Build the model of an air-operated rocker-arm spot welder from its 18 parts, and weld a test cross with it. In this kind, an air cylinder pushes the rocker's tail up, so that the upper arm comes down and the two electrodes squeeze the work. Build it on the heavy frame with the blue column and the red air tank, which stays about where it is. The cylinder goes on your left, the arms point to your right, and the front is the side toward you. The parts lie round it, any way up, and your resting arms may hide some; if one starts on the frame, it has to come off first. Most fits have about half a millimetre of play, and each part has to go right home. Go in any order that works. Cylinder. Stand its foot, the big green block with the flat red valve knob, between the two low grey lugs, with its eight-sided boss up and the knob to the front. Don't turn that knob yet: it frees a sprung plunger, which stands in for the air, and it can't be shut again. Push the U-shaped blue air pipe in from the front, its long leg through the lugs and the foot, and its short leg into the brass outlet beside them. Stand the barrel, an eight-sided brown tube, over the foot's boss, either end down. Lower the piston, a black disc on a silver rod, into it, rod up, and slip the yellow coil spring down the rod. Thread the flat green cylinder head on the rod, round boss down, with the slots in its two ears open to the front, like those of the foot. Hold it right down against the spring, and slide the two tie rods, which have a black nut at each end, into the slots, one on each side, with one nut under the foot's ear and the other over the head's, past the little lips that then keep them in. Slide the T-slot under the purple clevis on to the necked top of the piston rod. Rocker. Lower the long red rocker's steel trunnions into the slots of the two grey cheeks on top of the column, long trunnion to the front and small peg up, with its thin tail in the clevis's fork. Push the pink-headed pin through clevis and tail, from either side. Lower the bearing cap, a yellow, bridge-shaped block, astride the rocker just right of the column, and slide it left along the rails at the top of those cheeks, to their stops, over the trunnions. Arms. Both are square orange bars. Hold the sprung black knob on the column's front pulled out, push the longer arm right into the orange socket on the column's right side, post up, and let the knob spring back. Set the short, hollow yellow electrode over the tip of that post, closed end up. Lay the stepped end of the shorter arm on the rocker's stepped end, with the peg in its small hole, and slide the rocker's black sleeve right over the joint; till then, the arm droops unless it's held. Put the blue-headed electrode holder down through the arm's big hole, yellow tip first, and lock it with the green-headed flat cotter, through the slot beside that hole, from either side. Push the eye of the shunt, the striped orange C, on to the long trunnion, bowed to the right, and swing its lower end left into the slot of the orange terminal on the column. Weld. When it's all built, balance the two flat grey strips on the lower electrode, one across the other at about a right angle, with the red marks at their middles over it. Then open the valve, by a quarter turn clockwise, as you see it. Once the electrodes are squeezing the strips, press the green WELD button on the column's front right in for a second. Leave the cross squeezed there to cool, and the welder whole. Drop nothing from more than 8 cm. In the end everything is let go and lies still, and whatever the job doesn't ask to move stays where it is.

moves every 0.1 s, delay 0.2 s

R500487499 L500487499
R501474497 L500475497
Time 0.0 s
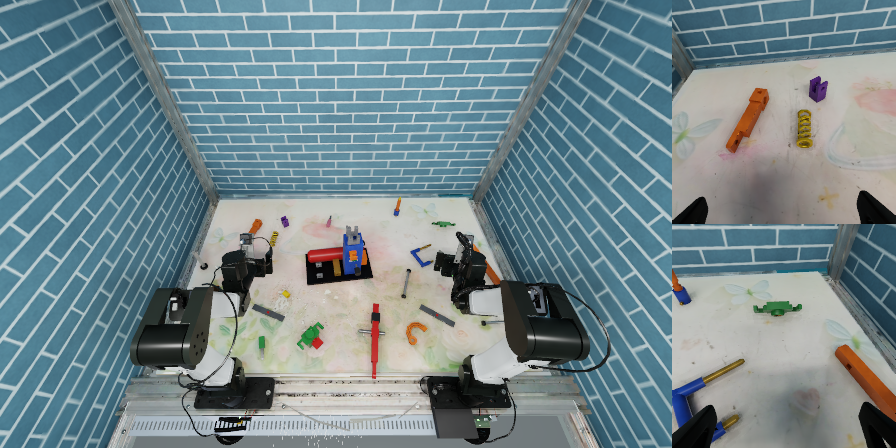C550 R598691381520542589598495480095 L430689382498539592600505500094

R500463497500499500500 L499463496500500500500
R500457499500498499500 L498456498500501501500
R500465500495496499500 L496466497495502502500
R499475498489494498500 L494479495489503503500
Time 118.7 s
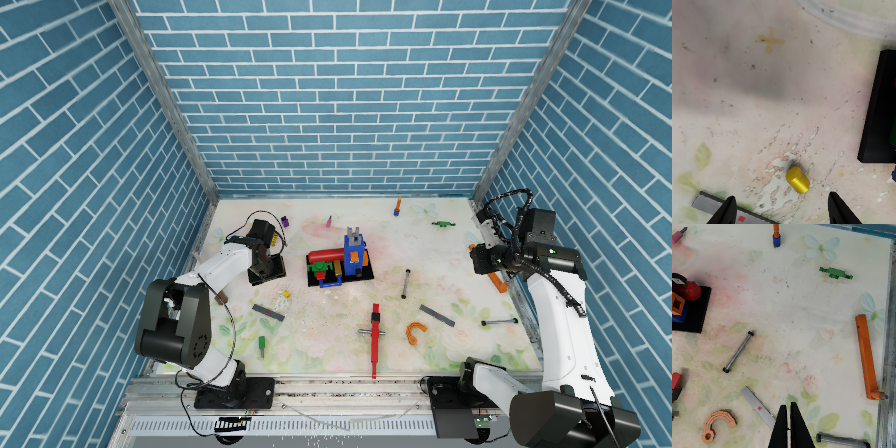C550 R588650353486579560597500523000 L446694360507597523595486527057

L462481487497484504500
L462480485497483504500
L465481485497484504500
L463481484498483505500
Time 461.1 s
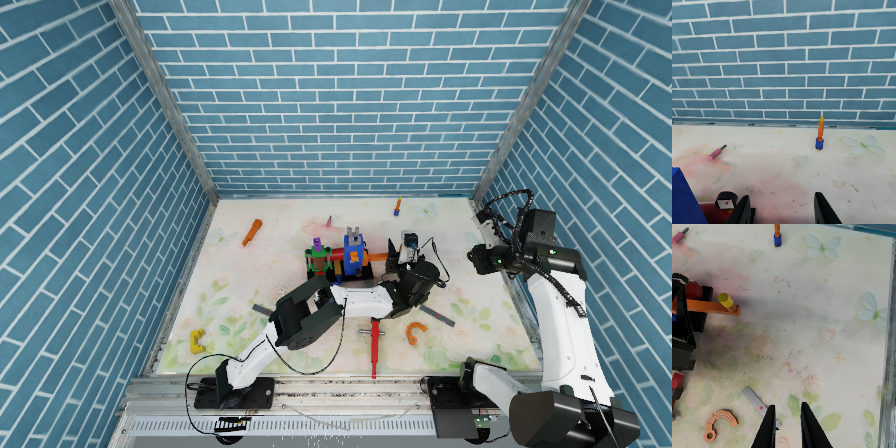C550 R588650353484579560597502523027 L542663376489505599599501511040

R474523499484507511500 L468464523493506511500
R474524498484506511500 L471470522492507512500
R472525496482507510500 L468472523491507512500
R471525494482507509500 L466474523490508513500
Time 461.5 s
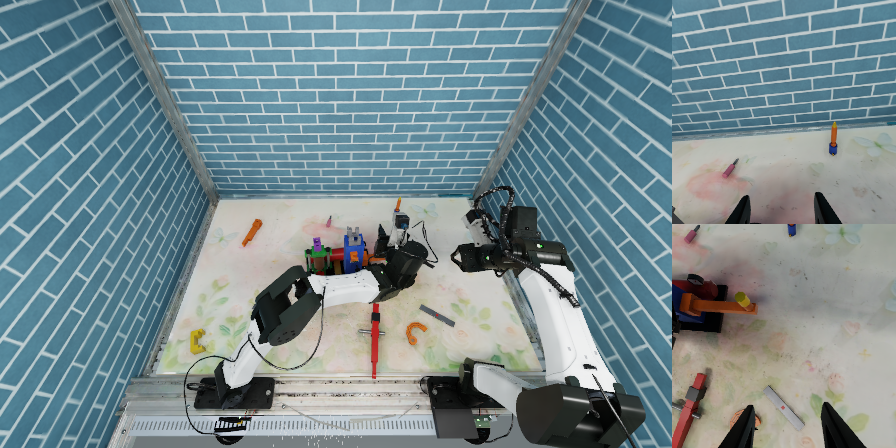C550 R580654354478582553597512521042 L534655384493511599599511506040

R471524492482506508500 L467474520490508512500
R471525490482507506500 L463472518489508510500
R471526487481507505500 L461471516489509509500
R471526486481507504500 L462469513489509508500
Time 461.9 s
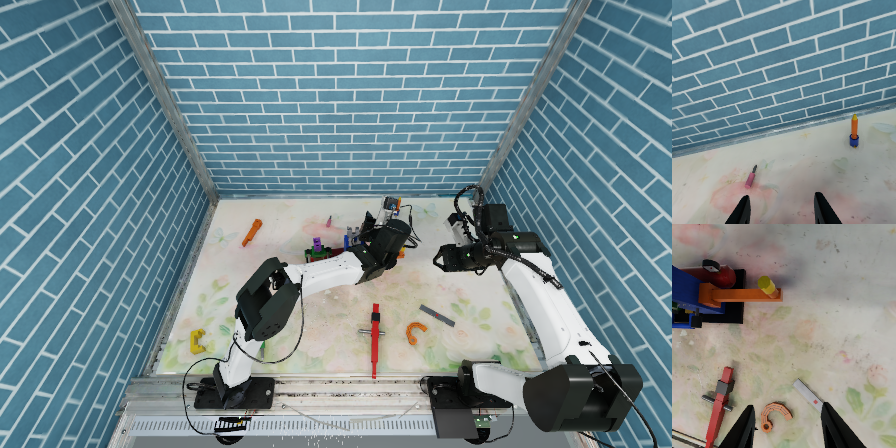C550 R569661353471587539596525515042 L524651393497523597596526496040

R472526484480507502500 L458467509489509506500
R472527482480508501500 L457466505489509505500
R473526481480507500500 L457468501489508505500
R475526478480508498500 L455468497489508504500
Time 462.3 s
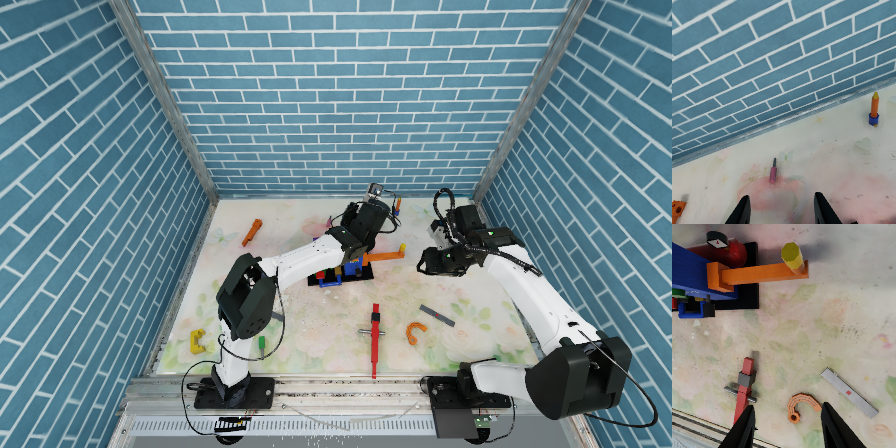C550 R559667351469591527595530510042 L513649397501535594593534486040

R476526476480508496500 L455469493489508503500
R476525474481508495500 L454471489489508502500
R478525472481508494500 L454470485489507501500
R480525470482508493500 L455471482489507500500
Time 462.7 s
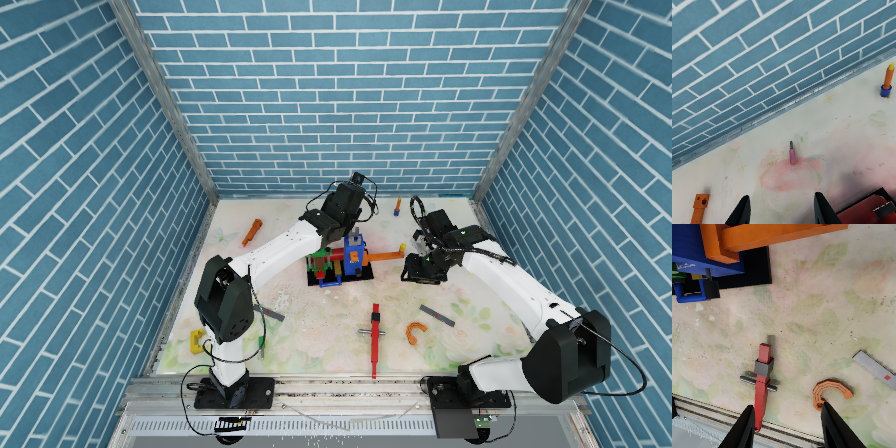C550 R549673346469594513595531502042 L500645398505548587589537475040

R482525469482508491500 L457472479490506499500
R484526466482508489500 L456474476491506498500
R485526465483508488500 L456475474491505497500
R488524465484508487500 L459475474492504497500
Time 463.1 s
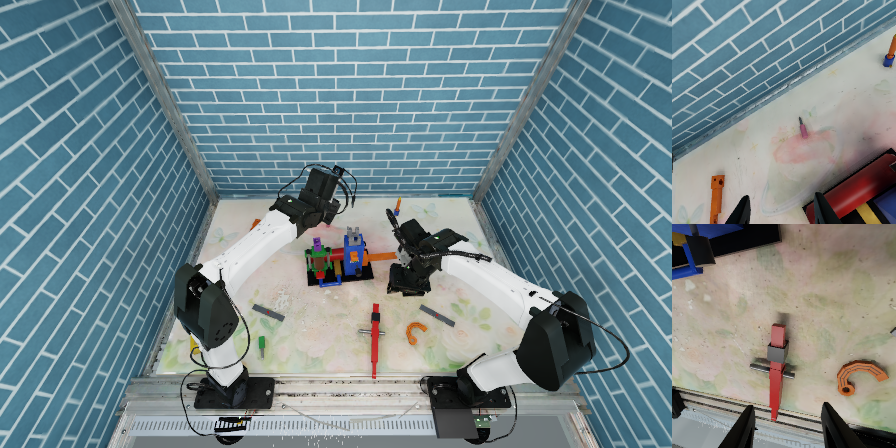C550 R538680337474597498597526494042 L485642395509562578587534464040

R487524465486508487500 L459478472493503496500
R487525465487507486500 L460480471494503496500
R488523468489506487500 L462482472495502496500
R494526467490503487500 L461488472495501495500
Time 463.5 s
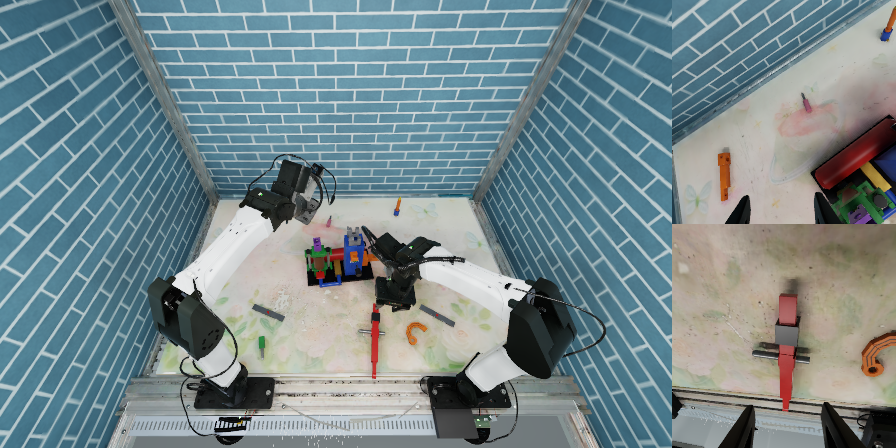C550 R531686329481598489598518489042 L473639389512569572586529459040

R499528467491501488500 L461496471494500495500
R502528468492499488500 L463500473494499496500
R505520478494500490500 L464501472496498496500
R506511488496501493500 L466501471497498495500
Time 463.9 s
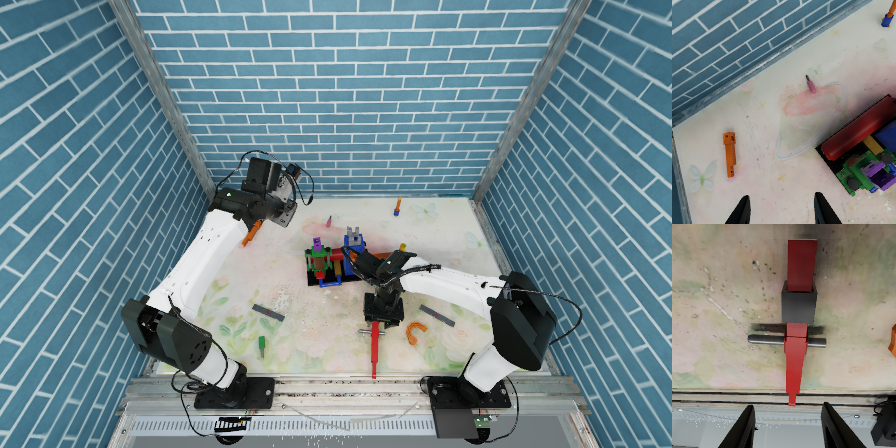C550 R527693319490598481599508489042 L461637383513573567588523458040

R508506495497502495500 L467502472497498495500
R508505495497501495500 L468502471497498494500
R509505495497501494500 L470504470497497494500
R510505494497501494500 L473507469497497494500
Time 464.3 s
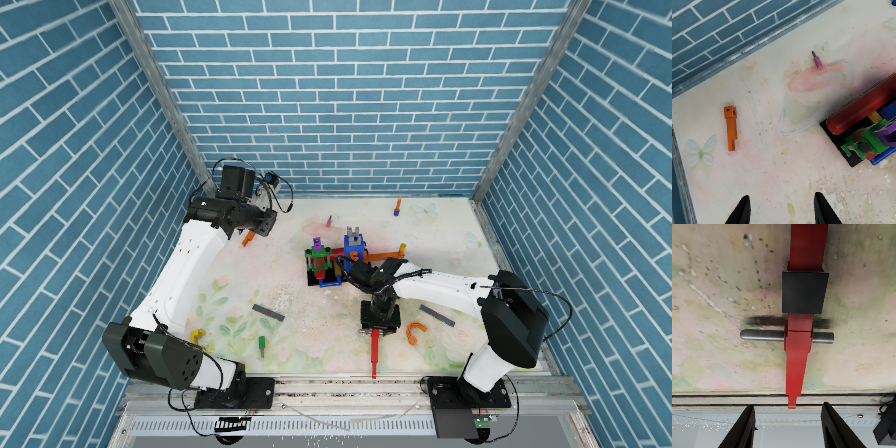C550 R525695317492597479599506490042 L449640376514577563590517460040

R509504495497501495500 L475507467497497493500
R508502495498500496500 L477508466498497493500
R506501496498500497500 L479508467498497493500
R505501497 L488503475499499494500
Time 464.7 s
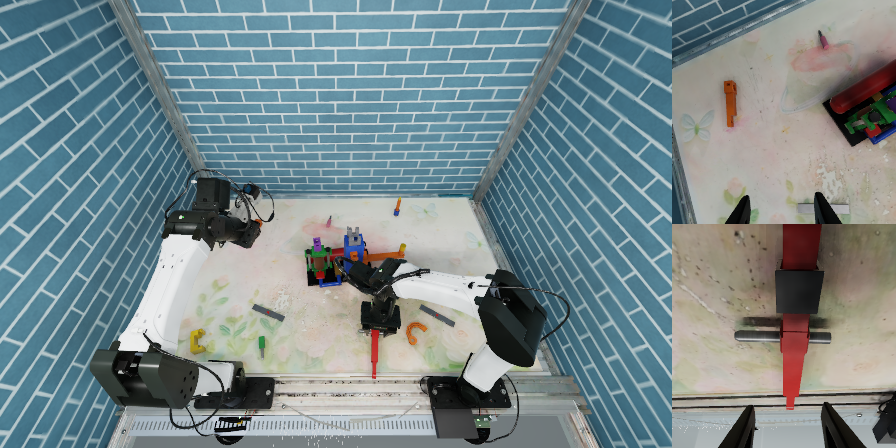C550 R526696316494597477599504489042 L439644367515579559593510464040

R503501498 L490502480500498495500
L491502483501497496500
L489504482501496497500
L490501484502496497500
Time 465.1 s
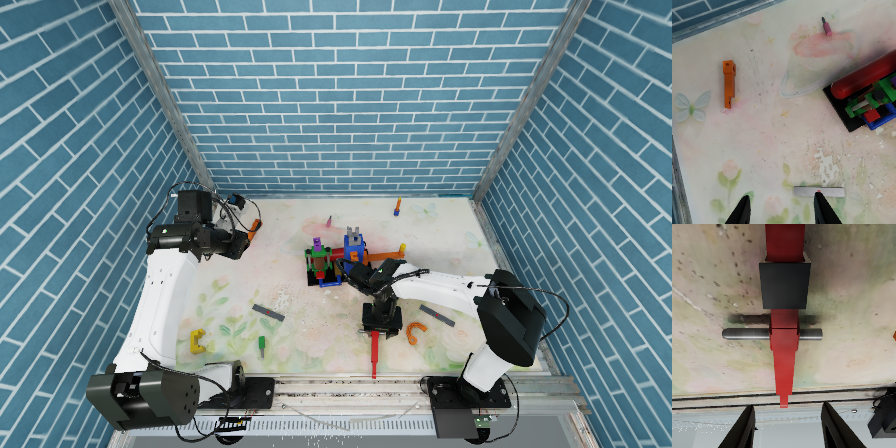C550 R528696315496597476599501489042 L434647360516580557595504468040

L491500487502496498500
L493500489501497498500
L494500490501497498500
L494500490501497498500
